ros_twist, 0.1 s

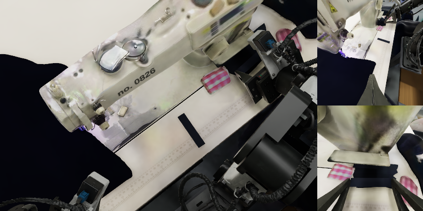R 179 -387 40, 79 0 -61, 6 -100 7, 86. L 147 31 110, 29 -76 -58, -94 -35 0, 0. Camera 29 -13 1005, 20 -15 -97, -61 -79 0

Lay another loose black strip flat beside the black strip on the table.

right_twist: {linear: {x: -0.047, y: 0.087, z: 0.060}, angular: {x: 0.01, y: 0.29, z: 0.64}}
right_gripper: {position: 0.074}
left_twist: {linear: {x: 0.000, y: 0.000, z: 0.000}, angular: {x: 0.00, y: 0.00, z: 0.00}}
left_gripper: {position: 0.000}
